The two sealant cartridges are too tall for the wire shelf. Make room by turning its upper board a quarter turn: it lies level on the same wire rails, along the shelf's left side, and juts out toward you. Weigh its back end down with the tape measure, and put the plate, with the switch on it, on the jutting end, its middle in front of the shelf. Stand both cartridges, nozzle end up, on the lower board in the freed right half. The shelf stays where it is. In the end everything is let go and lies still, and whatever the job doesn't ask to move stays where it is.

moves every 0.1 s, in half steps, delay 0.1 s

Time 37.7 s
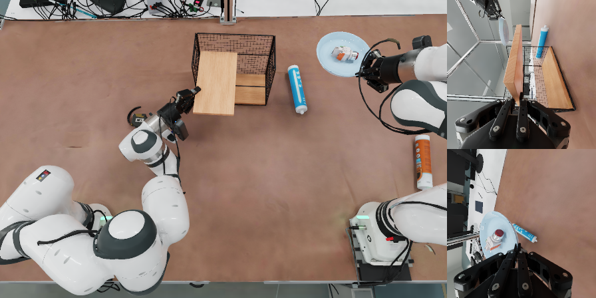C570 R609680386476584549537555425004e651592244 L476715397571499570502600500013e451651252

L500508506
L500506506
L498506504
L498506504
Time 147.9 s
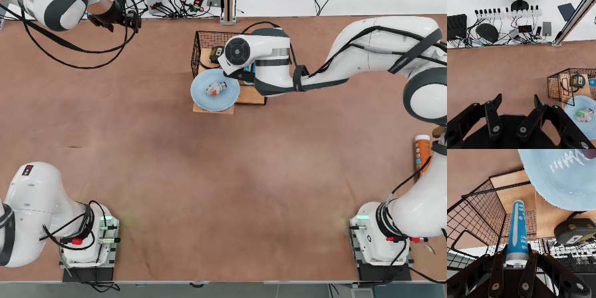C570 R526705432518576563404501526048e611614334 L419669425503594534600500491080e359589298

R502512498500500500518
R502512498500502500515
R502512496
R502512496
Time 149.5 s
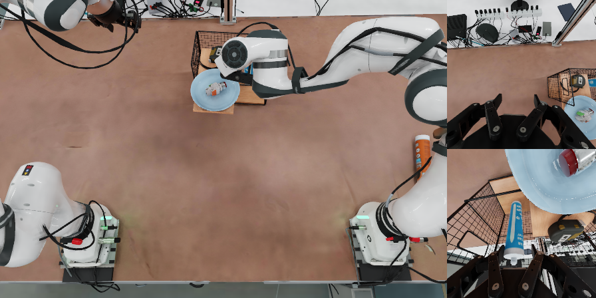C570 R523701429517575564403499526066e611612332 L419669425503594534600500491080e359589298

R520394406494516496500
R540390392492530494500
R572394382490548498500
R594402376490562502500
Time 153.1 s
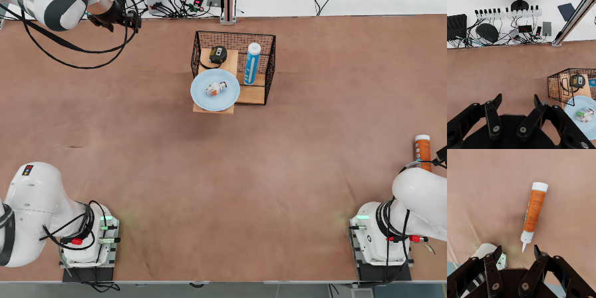C570 R689723319480595477598519495078e634585270 L419669425503594534600500491080e359589298

R520562470498528500500
R510536488500516498500
R506514498500506498500
R506502504
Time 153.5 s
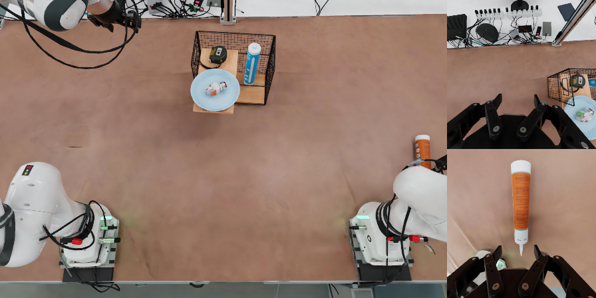C570 R692732313476595479596520480078e641585276 L419669425503594534600500491080e359589298

R506498504
R506498504
R504498504
hold
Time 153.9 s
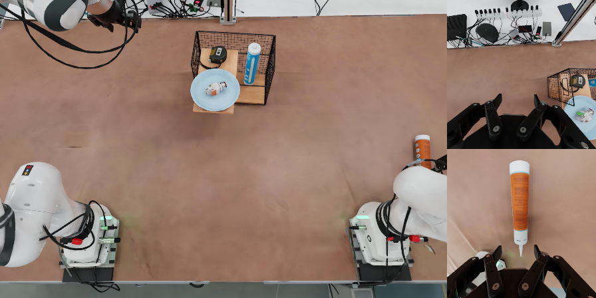C570 R693733313477595479596519480078e641585277 L419669425503594534600500491080e359589298

hold
hold
hold
hold
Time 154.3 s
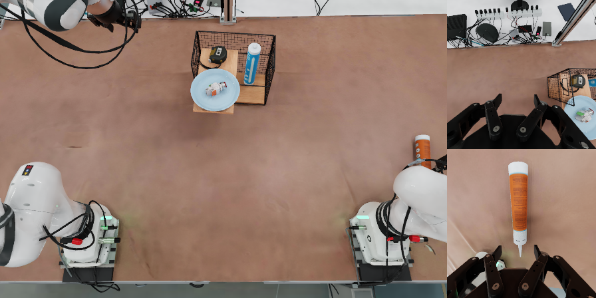C570 R693733313477595479596519479078e641585277 L419669425503594534600500491080e359589298

R498516500504502498500
R498534500508504496500
R492554494508506496500
R484568490506506500500
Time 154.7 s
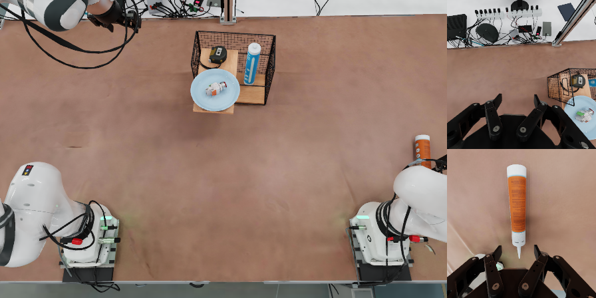C570 R694734314479596481596517479078e642585277 L419669425503594534600500491080e359589298

R480572488
R482572488
R486564488
R488556490
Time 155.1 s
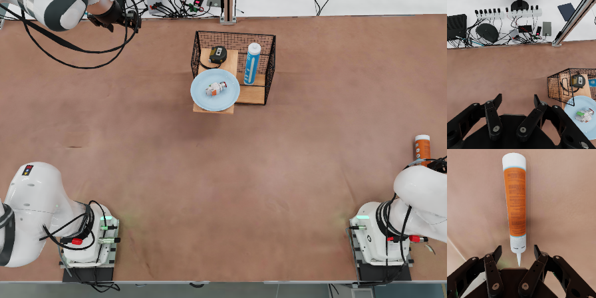C570 R692742313481597484596515478078e645585281 L419669425503594534600500491080e359589298

R488548490
R488544492
R490532492
R490524494
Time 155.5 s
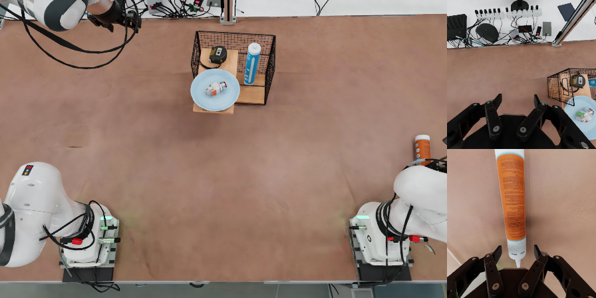C570 R692748312480597483596516476078e650586285 L419669425503594534600500491080e359589298

R492516496
R492512498
R492512498
R492512498
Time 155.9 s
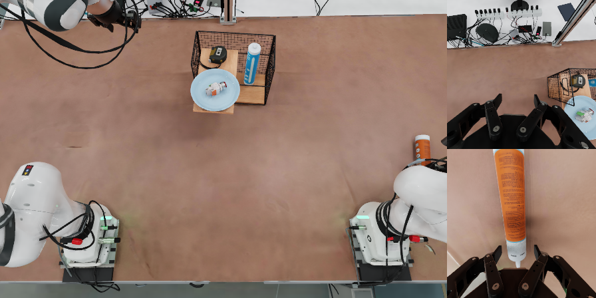C570 R691749311480596483596516476078e652587287 L419669425503594534600500491080e359589298

R494510498
R494510498
R496506500
hold
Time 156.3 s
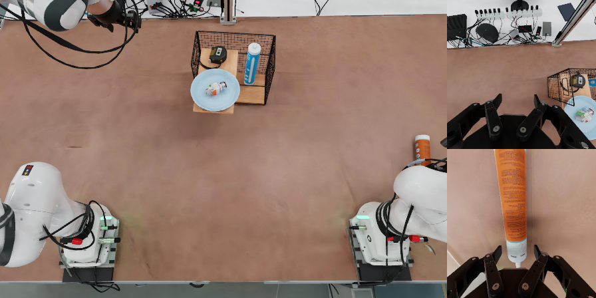C570 R691750311478596484596518477078e653587287 L419669425503594534600500491080e359589298

hold
hold
hold
hold
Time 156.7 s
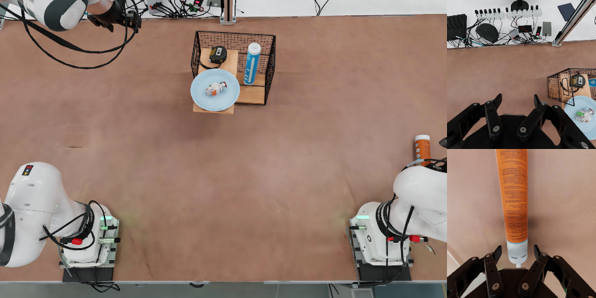C570 R690750311478596484596518478078e653587288 L419669425503594534600500491080e359589298

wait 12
R500502500500500500460
R500506500500500500460
R498506500500500500460
R498506500500500500460
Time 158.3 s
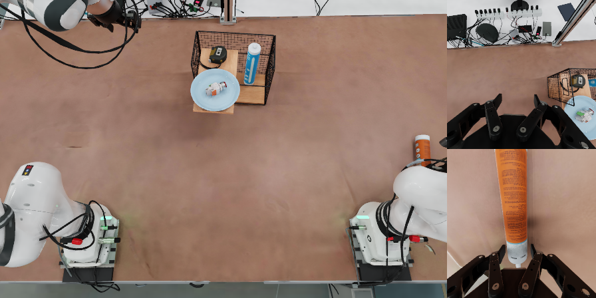C570 R690750311478596484596518477056e653587288 L419669425503594534600500491080e359589298

R498506500500500500460
R498506500500500500460
R498506500500500500460
R498506500
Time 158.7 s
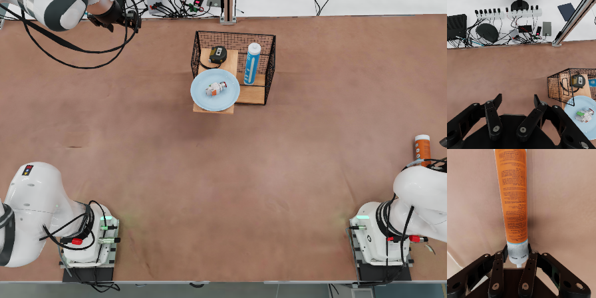C570 R690750311478596484596518477048e653587288 L419669425503594534600500491080e359589298

R498506500
R498506500
R498506500
R498506500
R498506500
R498506500
R508482502500494498490
R518460506500488498490
R540430514502474496490
R558404520502462494490
R572388526504452492490
R580384528506448490490
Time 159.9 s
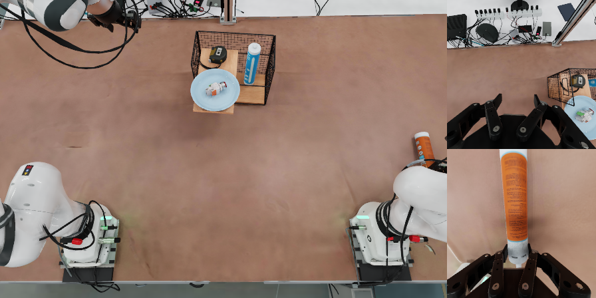C570 R696744314481597484598517487048e650586284 L419669425503594534600500491080e359589298

R578390534508444490490
R574396540508442488490
R566402550510440488490
R560406560510438488490
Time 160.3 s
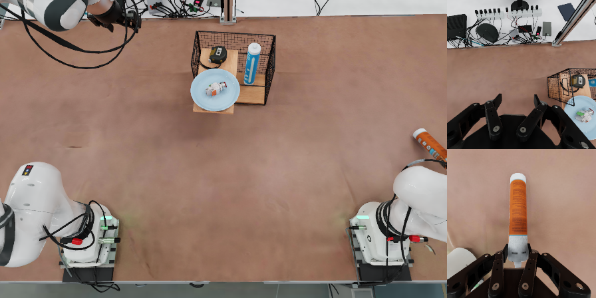C570 R706729322490599487598512513048e642585277 L419669425503594534600500491080e359589298

R548412568512438488490
R538416574514438488490
R524410574514440490490
R514404574514444494490
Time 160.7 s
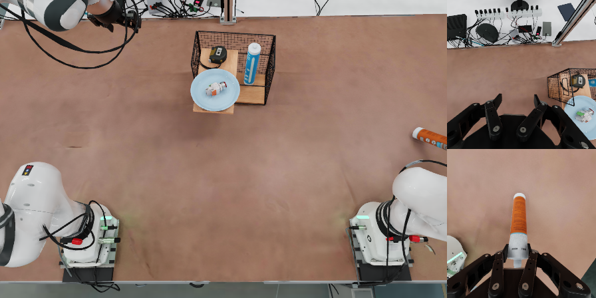C570 R713718334498600494590504543047e639585274 L419669425503594534600500491080e359589298

R504400560510454496490
R498400546506462500490
R496426524502476500490
R498450510500486502490
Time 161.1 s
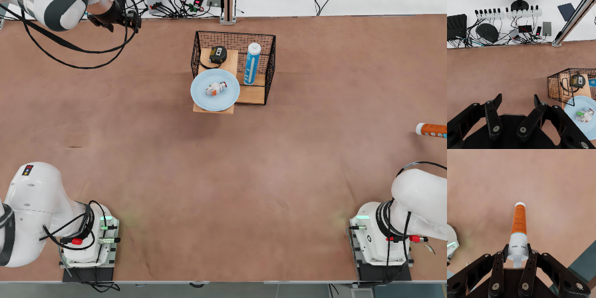C570 R714706343502600499578499562047e636585270 L419669425503594534600500491080e359589298

R500474500500494502490
R500486498
R502488498
R502488498
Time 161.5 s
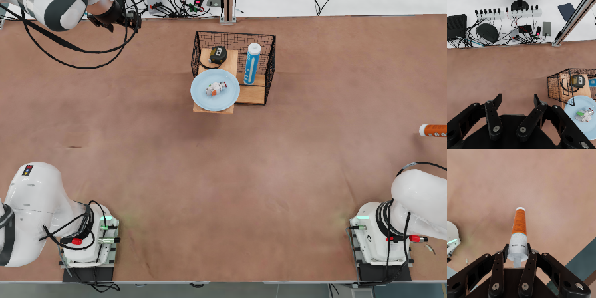C570 R714703344502600500576499565047e635585268 L419669425503594534600500491080e359589298

R502488498
R502490500
R500492502
R498496500
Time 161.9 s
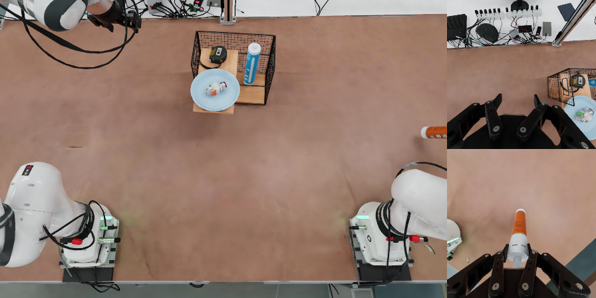C570 R714702344501600500576499565047e635585268 L419669425503594534600500491080e359589298

hold
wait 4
R478494508500496498490
R456486518500492498490
R416470532500484496490
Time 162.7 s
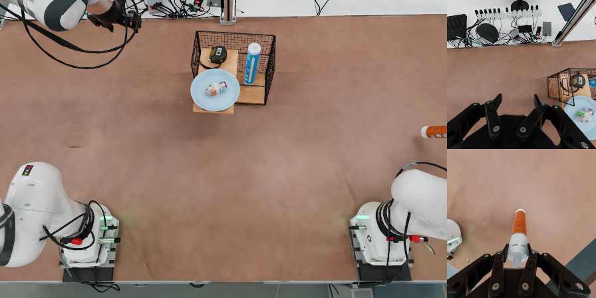C570 R713701345501600500575500566047e635585267 L419669425503594534600500491080e359589298

R384458544500480496490
R358448550500476494490
R350444550500476492490
R350442548498476492490
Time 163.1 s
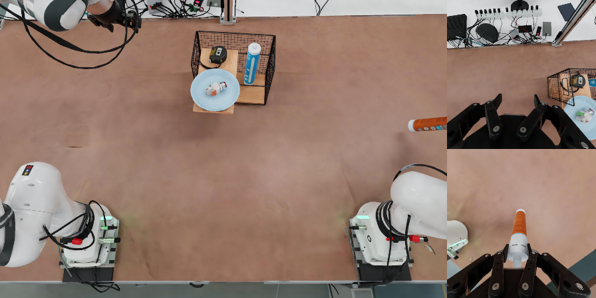C570 R697694352501600499566500575047e630586262 L419669425503594534600500491080e359589298

R354442546498476492490
R358442546496476494490
R362440548496476494490
R366436552494474494490
